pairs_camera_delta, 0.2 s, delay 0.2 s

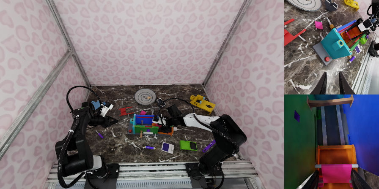R 123 239 888, -60 46 66, 15 -74 65, 50. L -172 171 790, 78 18 60, 60 6 -80, 23. Camera 874, 0 -66 -75

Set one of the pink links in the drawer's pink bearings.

R: position x=+35 y=-4 z=-42 rotation rx=-6.0 ry=+1.5 rz=-1.6 grip=-1 | L: position x=+2 y=-24 z=+25 rotation rx=-19.5 ry=-12.6 rz=+9.9 grip=+35
